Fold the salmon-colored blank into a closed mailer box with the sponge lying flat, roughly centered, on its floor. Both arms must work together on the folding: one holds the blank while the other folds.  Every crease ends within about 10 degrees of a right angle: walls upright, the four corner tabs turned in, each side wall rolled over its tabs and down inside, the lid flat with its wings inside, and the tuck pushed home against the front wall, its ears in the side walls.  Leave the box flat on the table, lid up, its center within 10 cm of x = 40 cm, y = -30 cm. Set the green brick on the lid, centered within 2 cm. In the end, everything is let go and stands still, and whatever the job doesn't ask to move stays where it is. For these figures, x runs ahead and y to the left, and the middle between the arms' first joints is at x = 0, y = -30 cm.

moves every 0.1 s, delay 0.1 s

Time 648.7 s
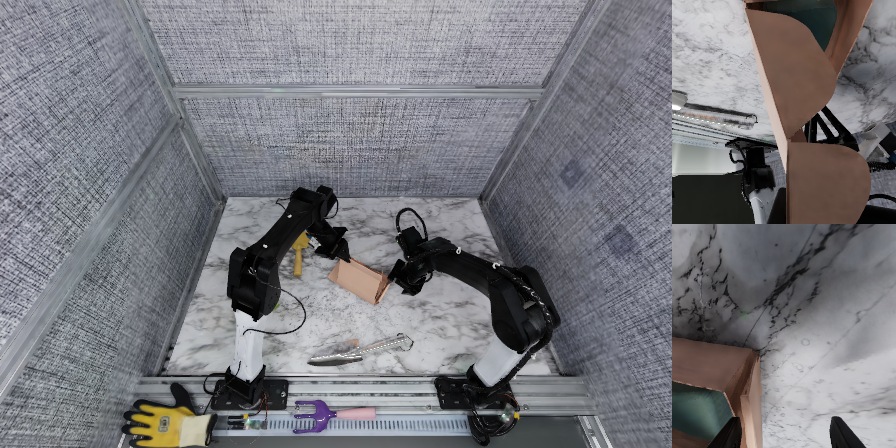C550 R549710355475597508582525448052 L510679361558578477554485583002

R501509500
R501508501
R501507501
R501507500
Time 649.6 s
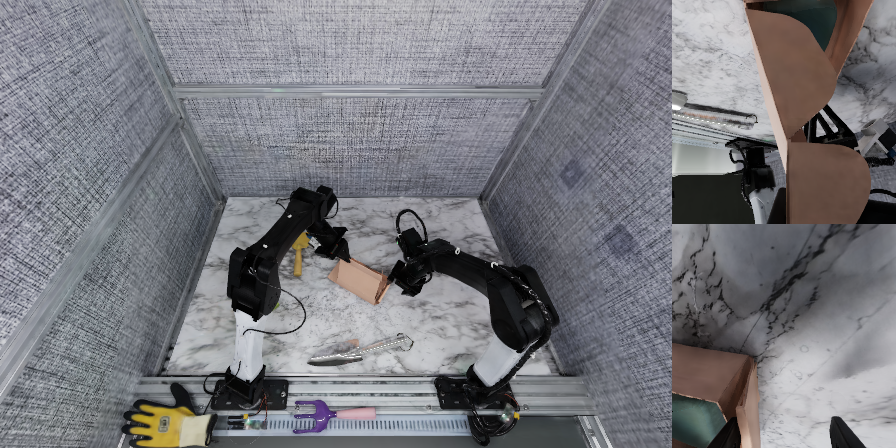C550 R549712355475597507582525448052 L510679361558578477554485583002

hold
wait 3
R502500498499500497500
R503500497498501494500
R506501496497501491500
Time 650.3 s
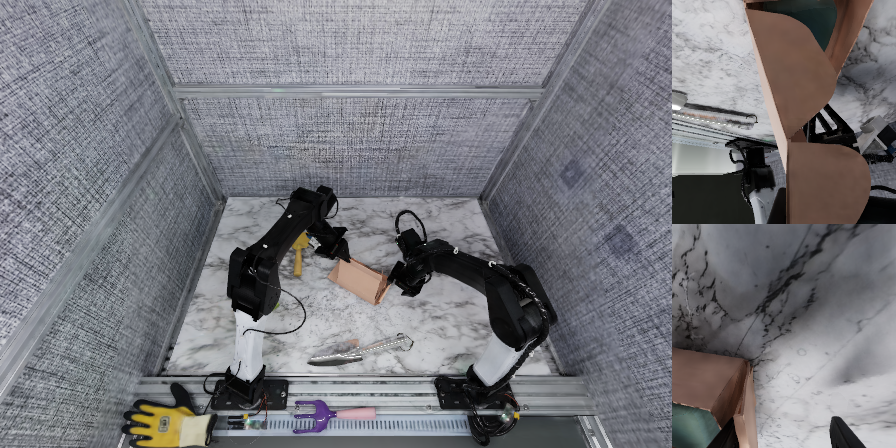C550 R549713355476597506582523448052 L510679361558578477554485583002

R509501497496501490500
R509501496495501488500
R510501495494501487500
R509502495494501487500
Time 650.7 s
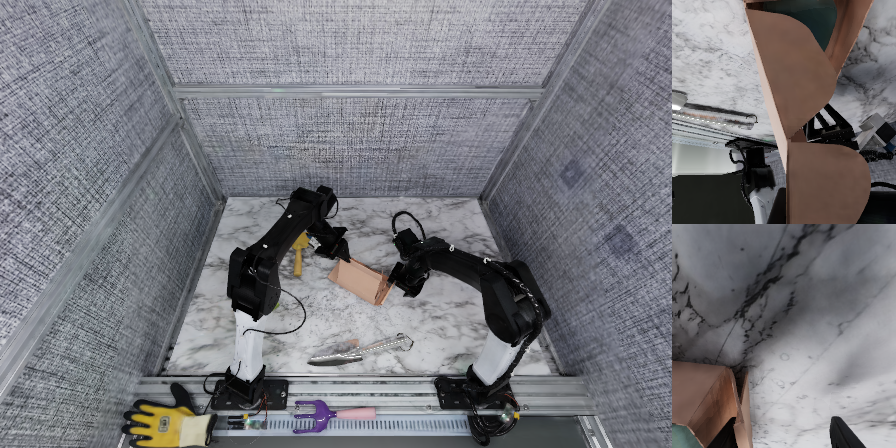C550 R551714354484599501584514448052 L510679361558578477554485583002

R509502495494501487500
R509503495494502488500
R509503495495502489500
R508501495497502492500
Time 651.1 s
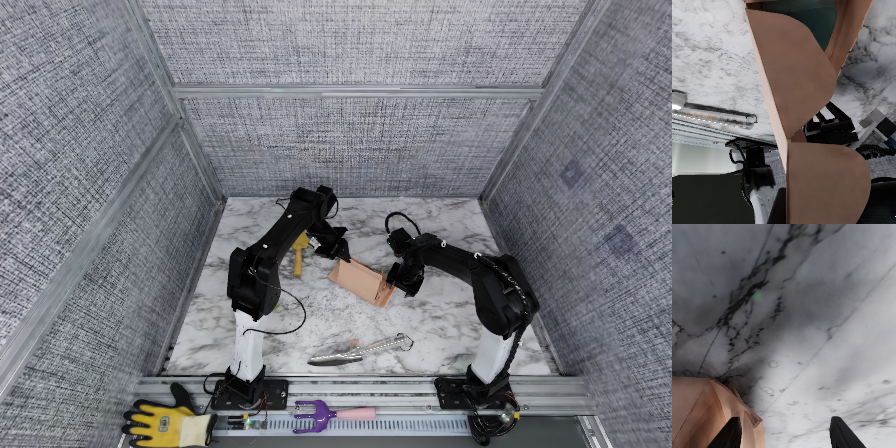C550 R552716354493600496585504448052 L510679361558578477554485583002

R506499496498502494500
R505497497499502495500
R504497497499501495500
R504498497499501496500
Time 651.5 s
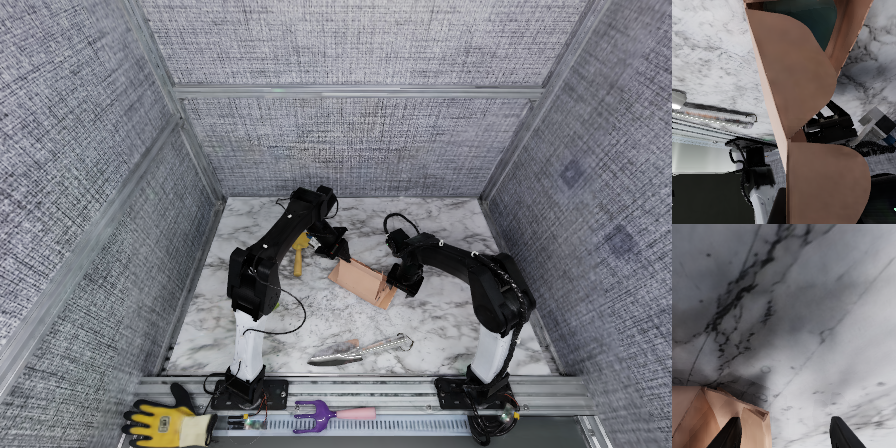C550 R552716353494600496585503447052 L510679360559578476554484583002

R504498498499501496500
R503498498499501497500
R502498499
hold
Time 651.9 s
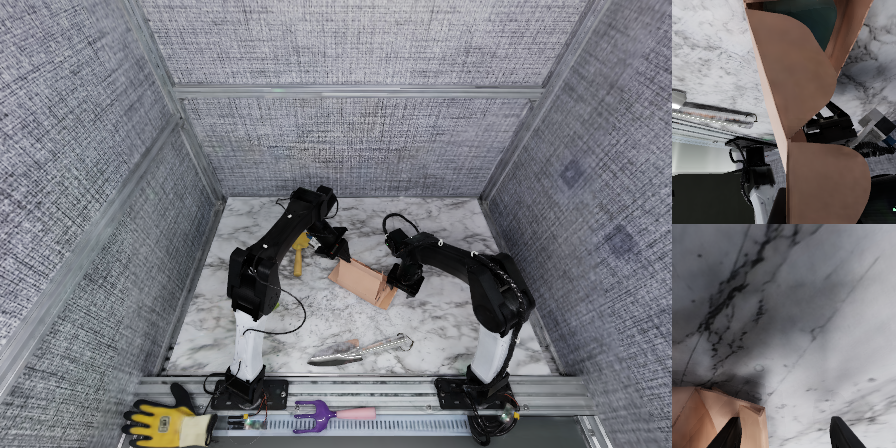C550 R553716353497600495585499447052 L510679360559577476554484583002

hold
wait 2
R499498500
R500495500
R500493499
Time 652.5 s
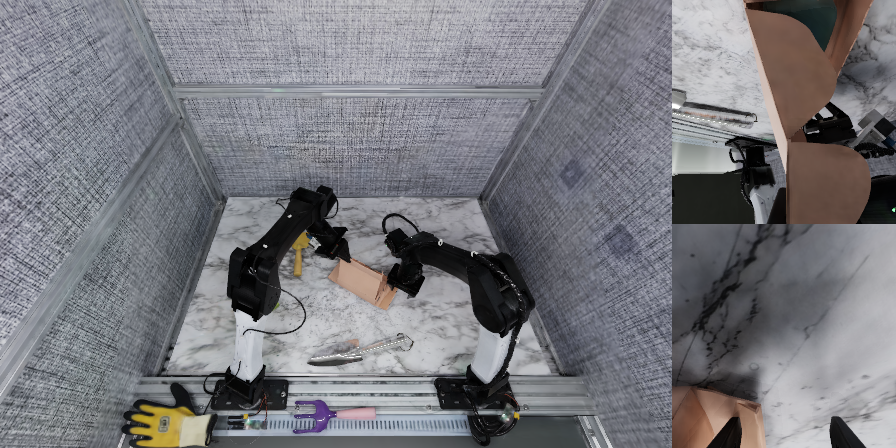C550 R553716353498600494584498446052 L510679360559577476554484583002

R500491499
R501490498
R501489497
R502489496
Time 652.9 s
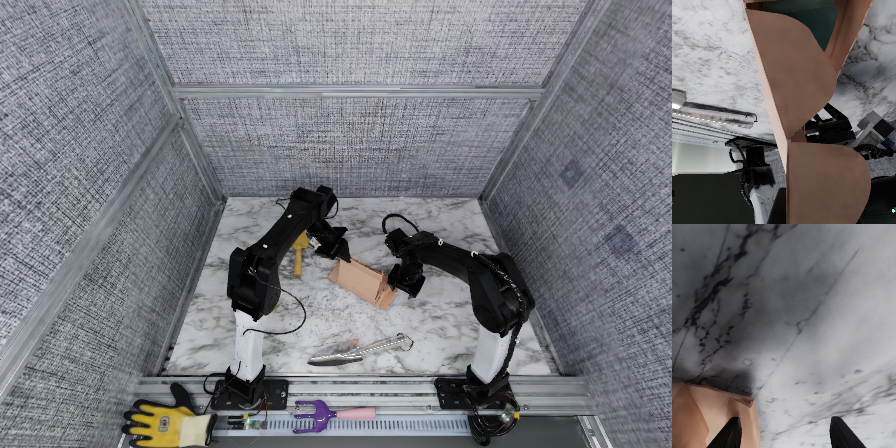C550 R554715352499600492584497446052 L510679360559578476554484583002

R503487494
R503488495503500502500
R502490496503500502500
R502493497
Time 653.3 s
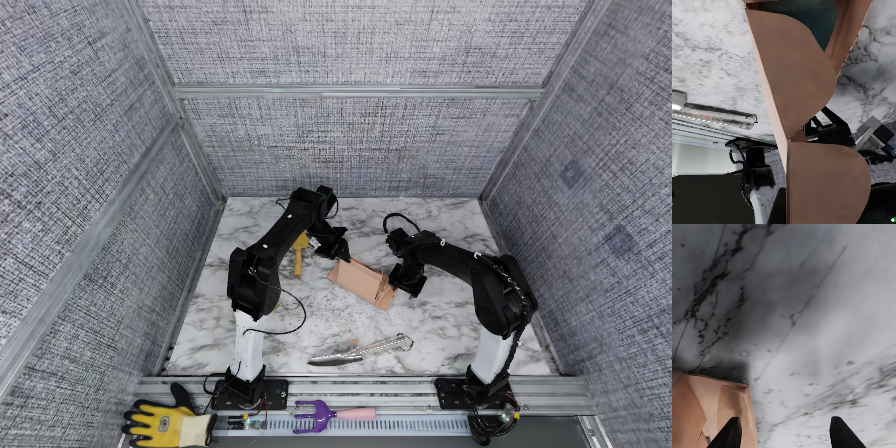C550 R554713351499600493584497446052 L510679361558578477554485583002

R502495497
R502495497
R501495497
R500494499
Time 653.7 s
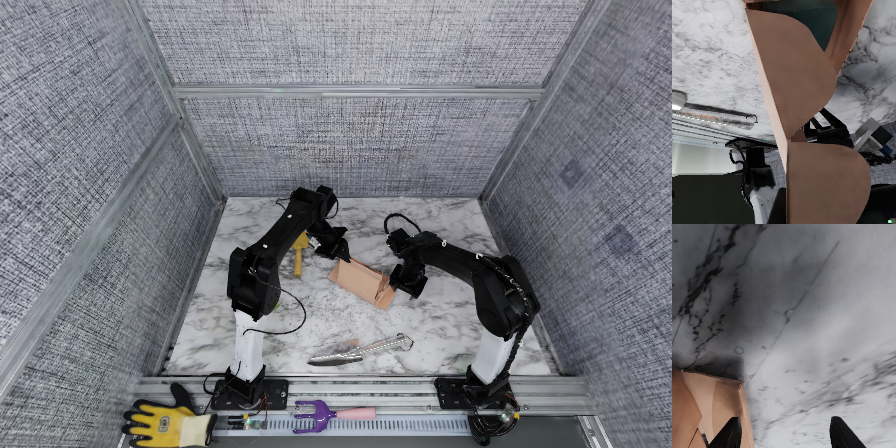C550 R555713350499600493584497446052 L510679361558578477554485583002

R499496501
hold
hold
hold
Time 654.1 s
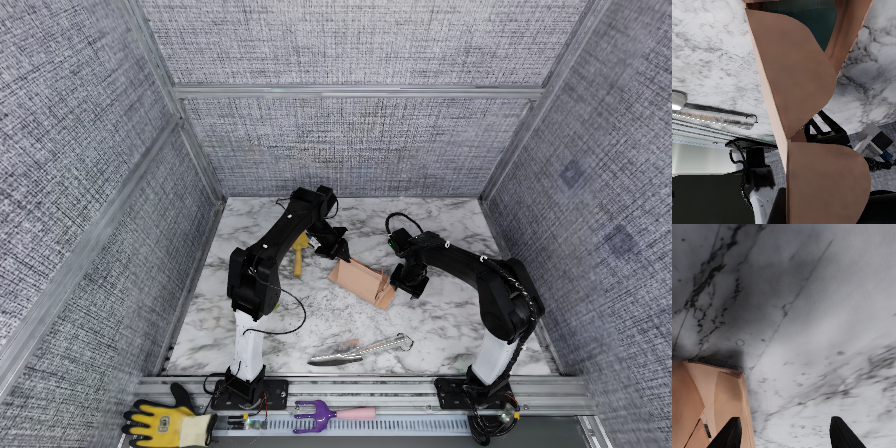C550 R555712350498600495584499446052 L510679361558578477554485583002

hold
hold
R496500500504500506486
R492500499509500512486
R488498499513501518480
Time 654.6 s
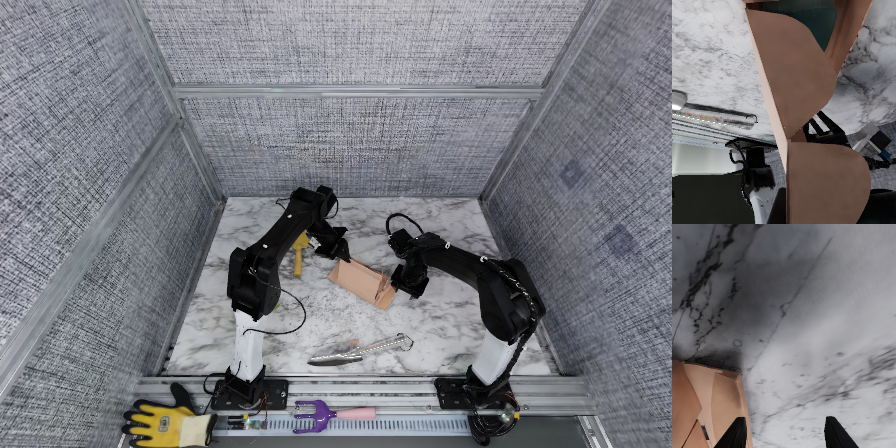C550 R555713348496600496584501446039 L510679361558578477554485583002

R482494504517501522487
R477493510519500524480
R476494512519500524486
R476494514519501525480
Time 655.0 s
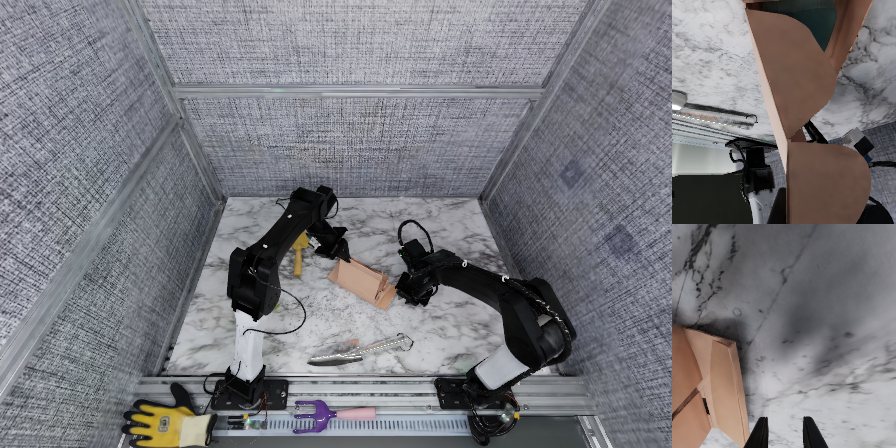C550 R553713345478597510582524448013 L510679361558578477554485583002

R476492514520501525487
R479490516516501520500
R482488518512500514500
R484490519509500510500
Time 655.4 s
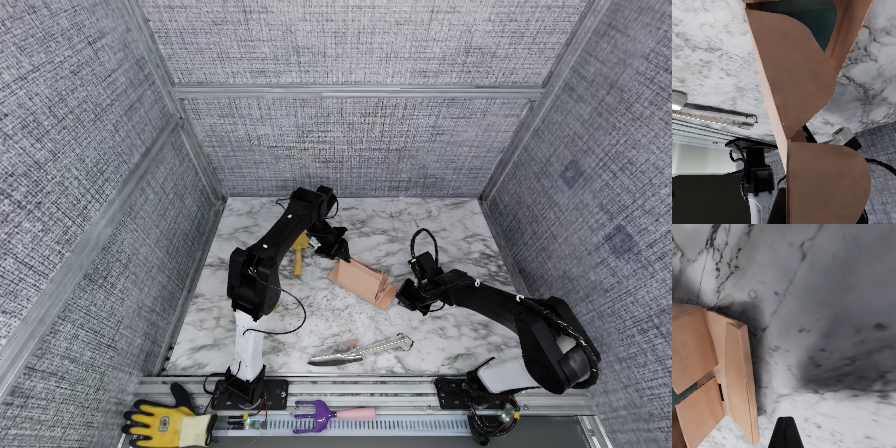C550 R550713344463590522576543451000 L510679361558578477554485583002

R488496515506500507500
R491501510504500505500
R492505508503499504500
R492504507502499504500
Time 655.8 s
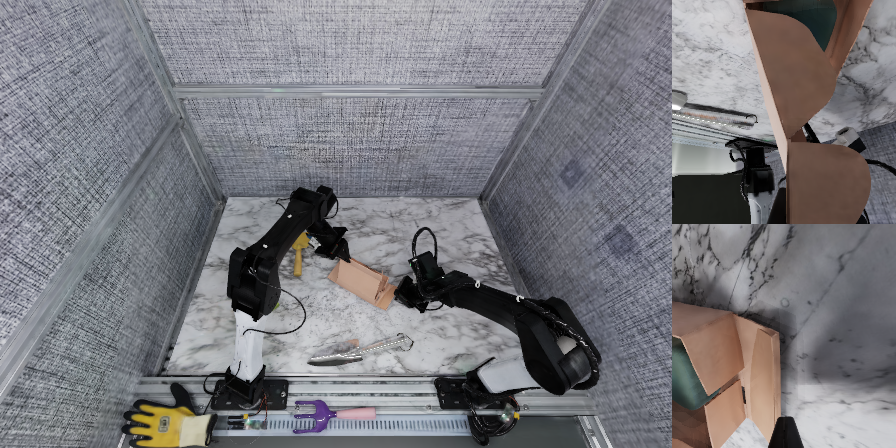C550 R548713346461588525575547452000 L510679361558578477554485583002

R493505507502499503500
R494506507502499503500
R495507506502500503500
R495508505501500503500
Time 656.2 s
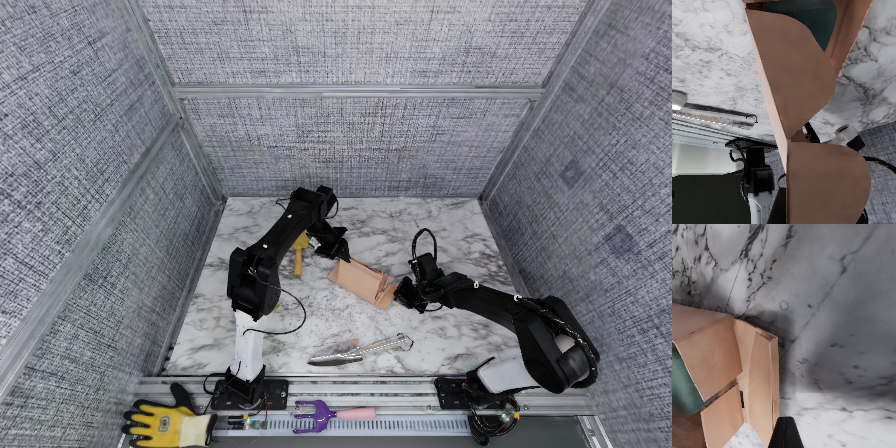C550 R548715346460588526574547453000 L510679361558578477554485583002

R494506506502499503500
R494503507502499503500
R494501507502499503500
R494501507502499503500
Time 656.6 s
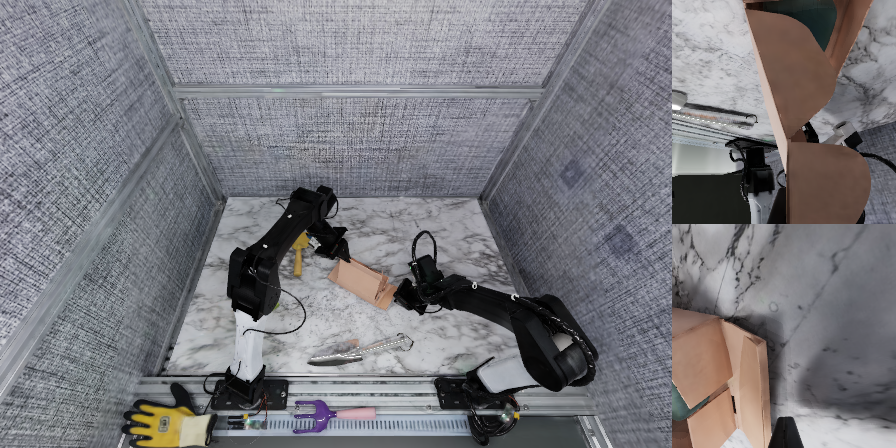C550 R548716346460588526574548453000 L510679361558578477554485583002

R494501507
R494501506
R496501505
R497499504
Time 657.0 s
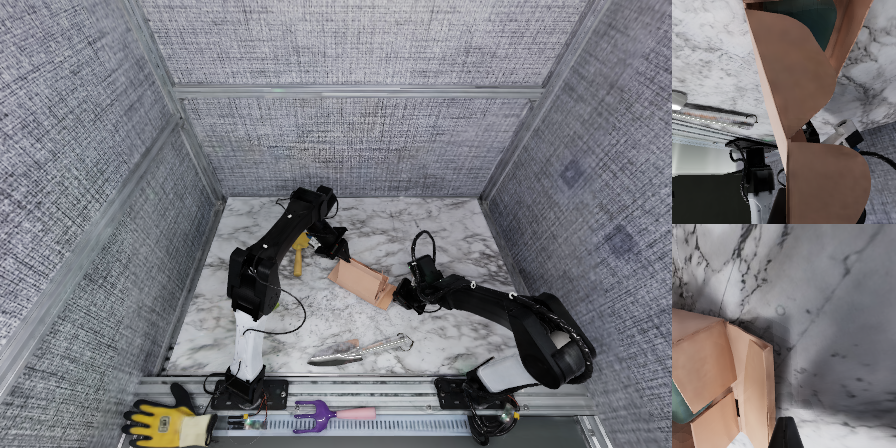C550 R547716347459587526574549453000 L510679361558578477554485583002

R498499503
hold
hold
hold
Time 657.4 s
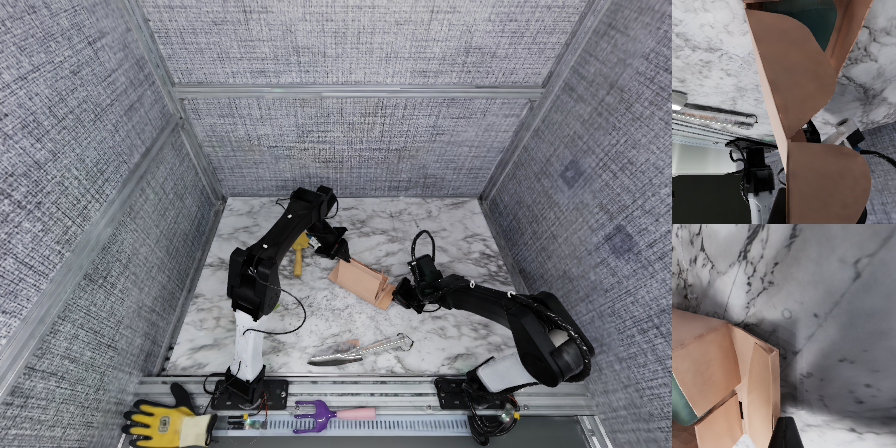C550 R547716348458587527573550454000 L510679361558578477554485583002

hold
R502497500
R503496499
R503490499
R502485499
R501485499
R500486500
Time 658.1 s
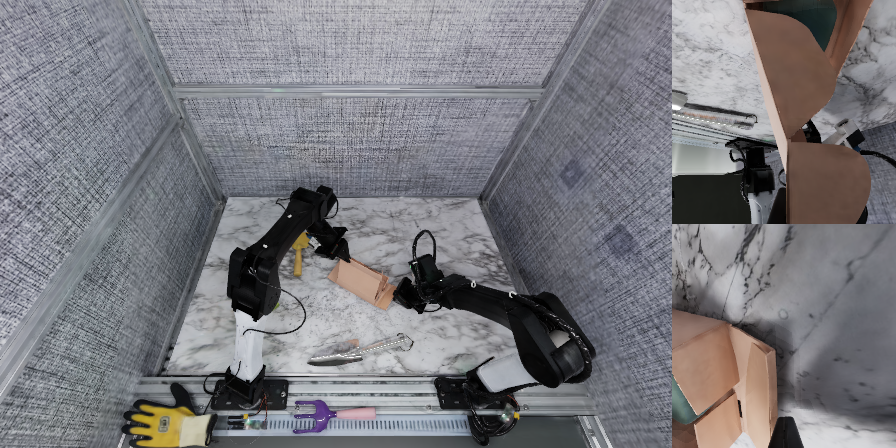C550 R547715347458587526573550453000 L510679361558578477554485583002

R497489503
R495491504
R493491505
R495493504
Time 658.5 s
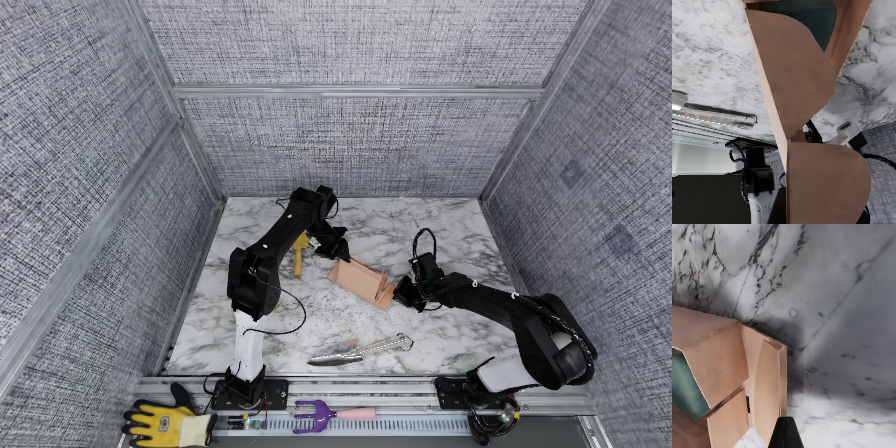C550 R547714349457586527573551454000 L510679361558578477554485583002

R498496501
R498500500
R498503500
R499505499
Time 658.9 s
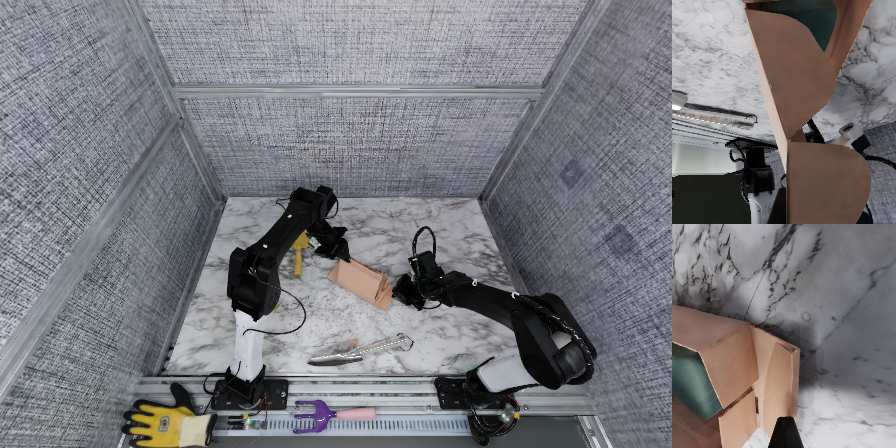C550 R546714349457586527573551454000 L510679361558578477554485583002

R500506500
R500503500
R500503500
R501503498
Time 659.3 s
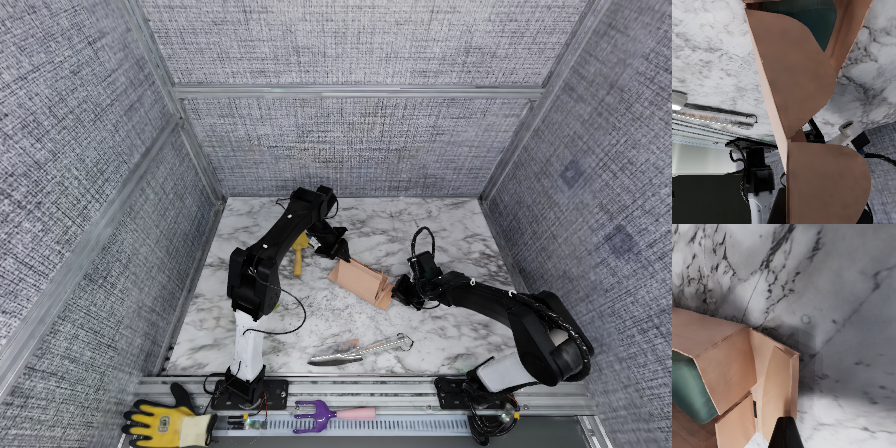C550 R546714349457586527573551454000 L510679361558578477554485583002

R501503498
R501503498
R501503498
R501503497
R501503497
R501503498
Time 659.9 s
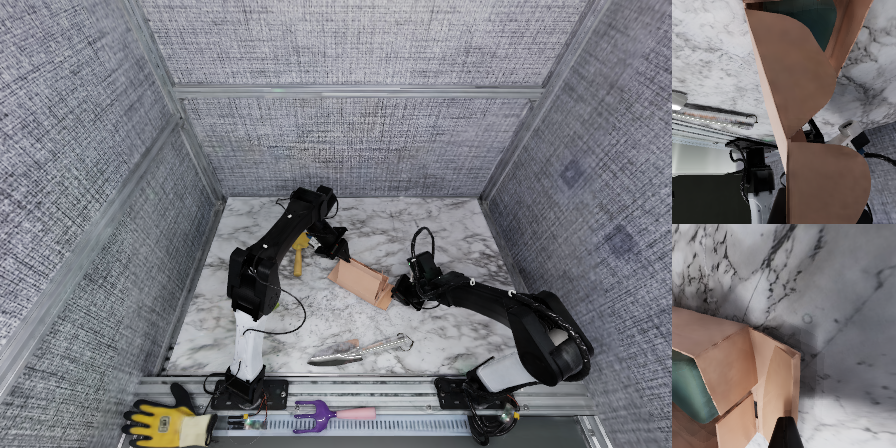C550 R546715349457586527573551454000 L510679361558578477554485583002

hold
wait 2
R501502499
R501504498
R501505498
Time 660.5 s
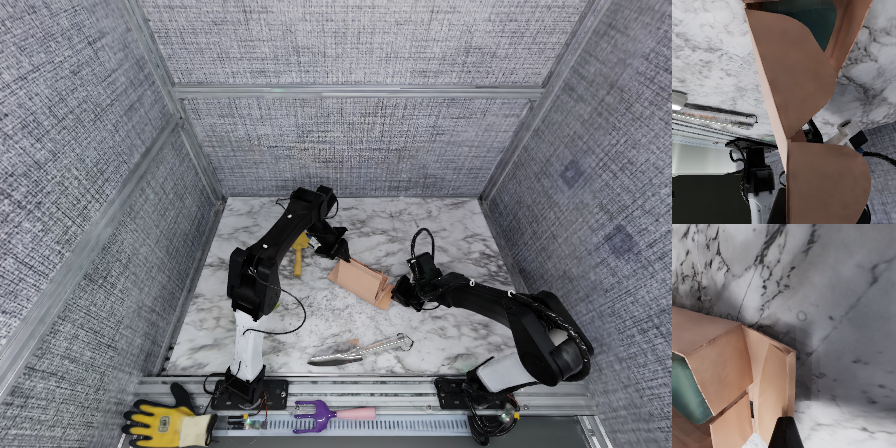C550 R546715348457586527573551454000 L510679361558578477554485583002

R502506499
R501504500
R500502500
hold
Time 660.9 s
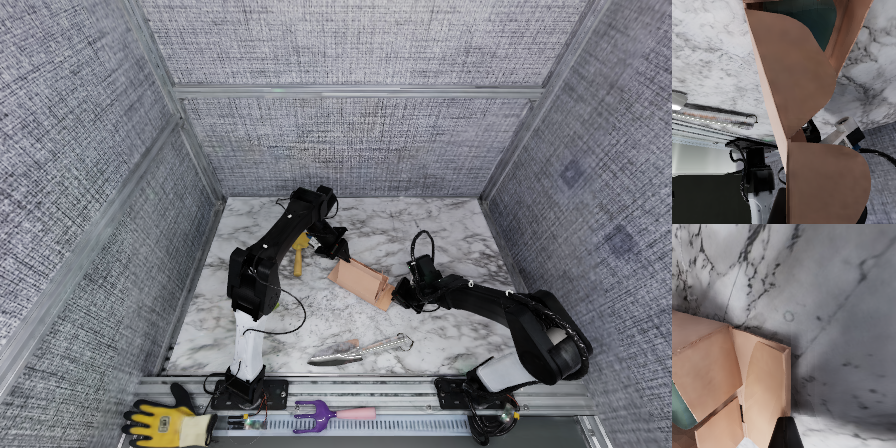C550 R546717348458587527573550453000 L510679361558578477554485583002

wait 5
R500501501
R501502500
R501502500
hold
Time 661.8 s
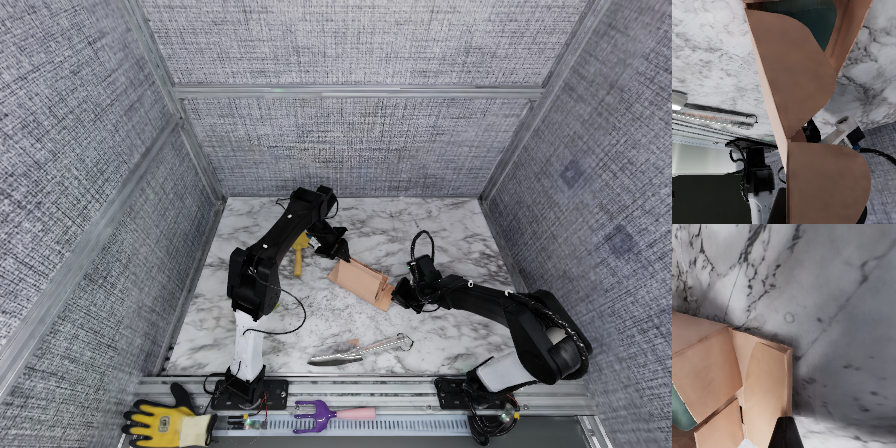C550 R546717348457586527573551454000 L510679361558578477554485583002

R502501500
R503502499
R502502499
R501501499
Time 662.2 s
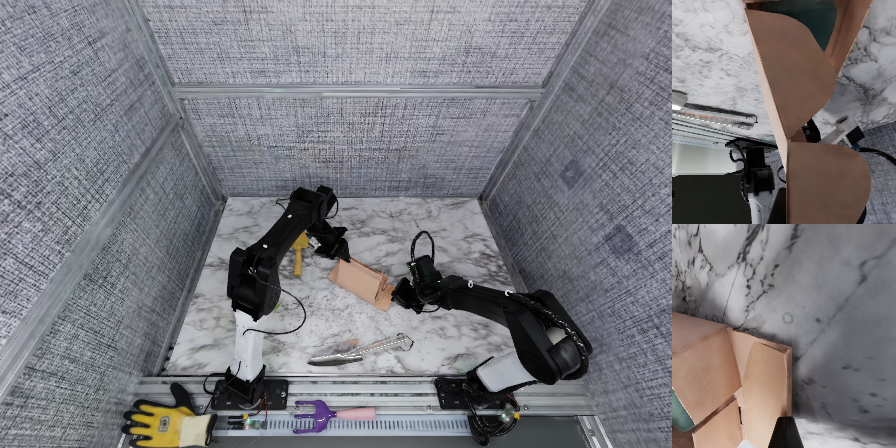C550 R546718348457586527573550454000 L510679361558578477554485583002

hold
hold
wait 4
R502500499
R503501498
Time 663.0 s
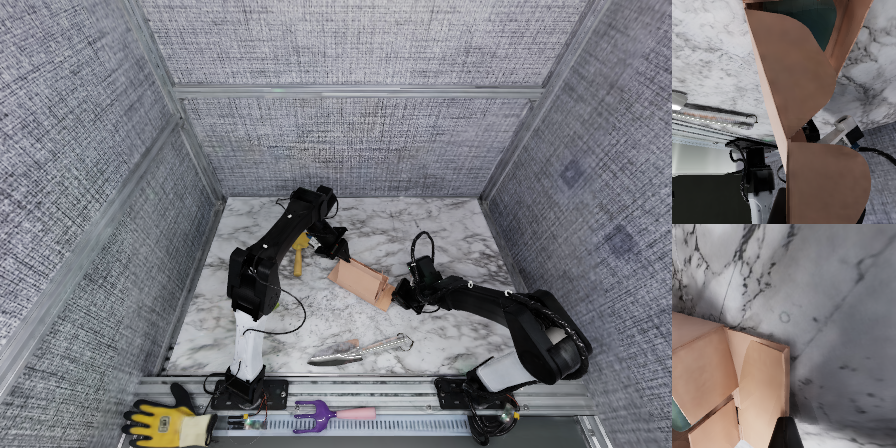C550 R547718348457586527573550454000 L510679361558578477554485583002

R503501498
R503501498
R502499499
hold
